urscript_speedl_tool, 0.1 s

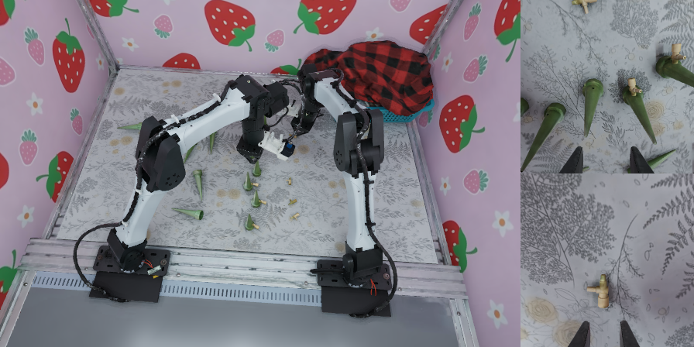R 151 833 639, -14 99 8, 45 -1 90, 22. L 2 749 479, 4 100 -5, -32 -4 -95, 35. Camera 876, 2 87 49, 100 -2 0

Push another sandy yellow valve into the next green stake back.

speedl(in_tool([0.000, 0.000, 0.000, 0.00, 0.00, 0.00]), a=5) # right
rq_move(194) # right
speedl(in_tool([0.002, -0.026, 0.026, 0.02, -0.05, 0.07]), a=5) # left
rq_move(161) # left
